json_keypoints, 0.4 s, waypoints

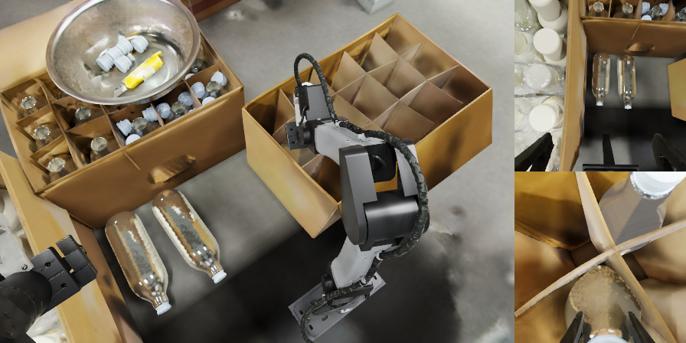R 366 -340 338, 44 -22 -87, -42 -91 2, 39. L 274 215 626, 48 -1 -87, 2 -100 2, 93. Camera 58 6 1127, 33 -22 -92, -56 -83 0
{"right": {"points": [312.6, -314.2, 442.0, 377.9, -313.5, 337.1, 353.2, -367.2, 338.0]}, "left": {"points": [215.9, 215.8, 731.1, 275.1, 158.4, 627.1, 273.1, 271.5, 625.1]}}

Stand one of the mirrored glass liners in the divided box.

{"right": {"points": [306.0, -311.9, 426.6, 365.2, -313.6, 319.5, 344.9, -358.1, 320.1]}, "left": {"points": [215.9, 215.8, 731.2, 275.0, 158.3, 627.2, 273.1, 271.5, 625.2]}}
